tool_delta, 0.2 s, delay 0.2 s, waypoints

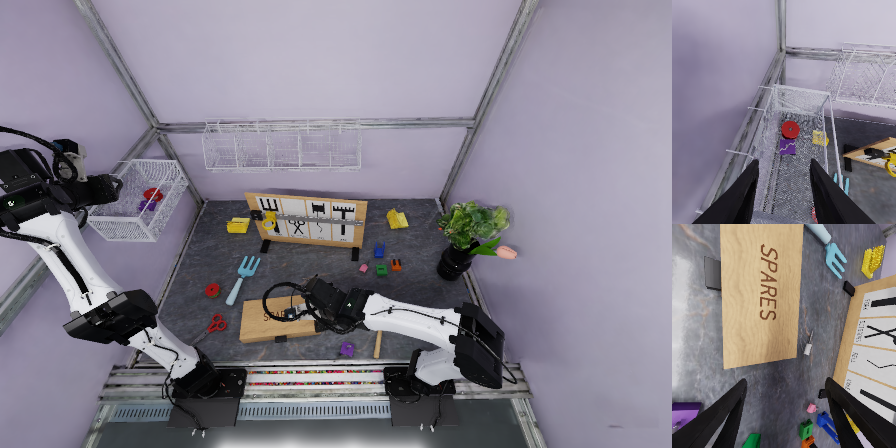R -64 762 307, -40 82 41, -14 -50 86, 78. L -597 448 502, -16 50 85, 98 1 18, 50. Camera 886, -1 77 63, 100 1 0

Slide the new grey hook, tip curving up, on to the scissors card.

R488476482515502475499 L500500499500501500499
